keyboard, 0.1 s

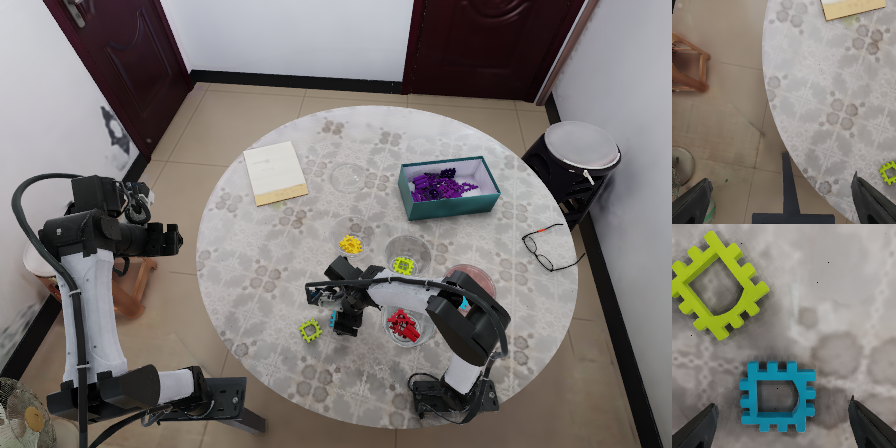R 3 954 340, -28 96 3, 15 2 99, 87. L -397 661 401, 1 88 47, 100 -3 4, 92. Camera 980, -1 83 56, 100 2 0

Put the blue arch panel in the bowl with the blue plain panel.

R> f3
